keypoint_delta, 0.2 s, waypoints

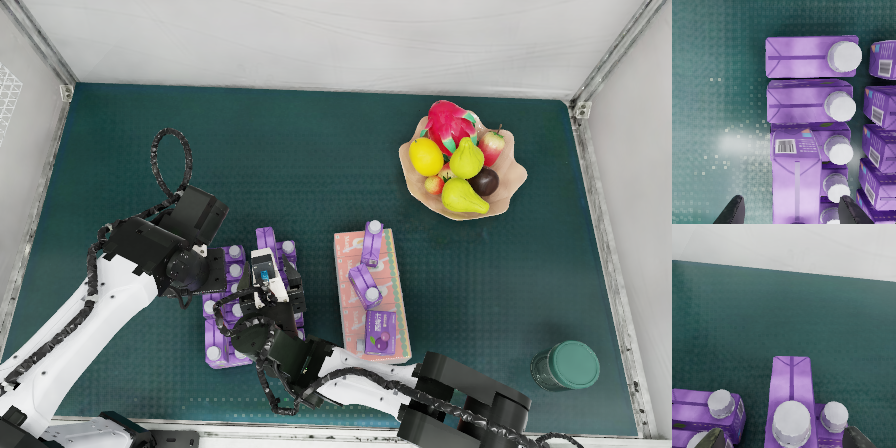R -107 789 262, -23 28 93, 97 1 24, 58. L -207 778 232, -1 99 16, 99 -1 11, 49. Camera 907, 1 92 39, 100 -2 0

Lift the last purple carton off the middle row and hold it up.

R496523513508507504509502499 L474466481502496515493493523
